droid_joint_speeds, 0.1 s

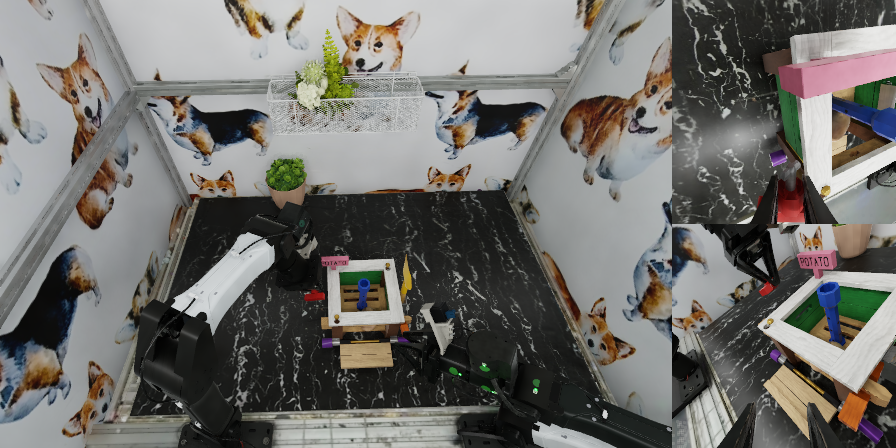R joints 56 27 14 -5 -1 24, 149 -82 167, 52 79 -33, 69 -61 -38, 38. L joints -24 94 82 -64 19 -21, 289 109 165, 5 -38 -92, -12 -92 37, 17. Camera -130 61 891, 64 -1 -76, -3 -100 -1

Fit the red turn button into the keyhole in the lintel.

[0.32, 0.18, 0.07, 0.13, 0.55, 0.37, 0.67, -0.22, -0.11, -0.06, 0.20, 0.15, -0.21, 1.00]
